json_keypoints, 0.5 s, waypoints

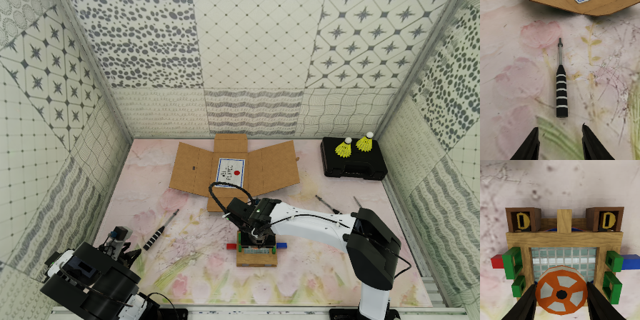R 218 2 74, 17 1 -98, 0 -100 -2, 49. L 192 398 71, 68 -40 -62, -50 -86 0, 42. Camera -109 49 882, 64 1 -77, 0 -100 0
{"right": {"points": [197.6, -0.1, 192.6, 218.3, 36.3, 75.0, 218.3, -32.8, 73.9]}, "left": {"points": [110.4, 445.6, 144.9, 176.3, 370.8, 71.1, 207.6, 424.6, 70.9]}}

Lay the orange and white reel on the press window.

{"right": {"points": [199.1, -2.1, 188.9, 223.4, 30.7, 71.4, 222.6, -34.3, 71.1]}, "left": {"points": [110.4, 445.6, 144.9, 176.2, 370.7, 71.2, 207.8, 424.7, 71.0]}}
